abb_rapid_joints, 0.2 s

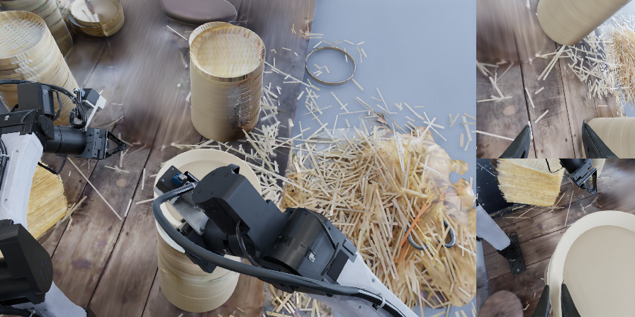R joints 65 103 131 -71 -4 3, 178 99 374, 24 69 -68, 91 -40 -9, 10. L joints 19 100 92 -62 38 18, 402 340 209, 47 -48 -74, -22 -87 43, 50. Camera -26 -19 954, 51 8 -86, 16 -99 0
T_ROB_R: MoveAbsJ [64.6,103.4,130.9,-71.1,-4.1,2.7], vmax, fine, tool0;
T_ROB_R: g_MoveTo 10.1;
T_ROB_L: MoveAbsJ [19.1,100.0,92.4,-62.1,38.0,18.0], vmax, fine, tool0;
T_ROB_L: g_MoveTo 49.8;

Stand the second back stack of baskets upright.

T_ROB_R: MoveAbsJ [70.8,106.6,130.5,-71.2,8.1,3.7], vmax, fine, tool0;
T_ROB_R: g_MoveTo 0.0;
T_ROB_L: g_MoveTo 50.2;
